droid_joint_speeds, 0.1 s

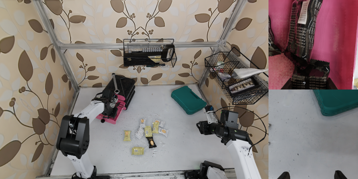R joints -19 47 42 -48 -15 -19, 235 -339 180, 64 5 -76, 8 -100 0, 55. L joints -12 100 70 -39 4 9, 385 210 98, 33 -14 -93, -37 -93 1, 37. Camera -127 76 870, 69 -2 -72, -4 -100 0

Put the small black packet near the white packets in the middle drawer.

[0.00, 0.00, 0.00, 0.00, 0.00, 0.00, 0.38, 0.01, 0.00, 0.00, 0.01, 0.03, 0.05, 0.63]
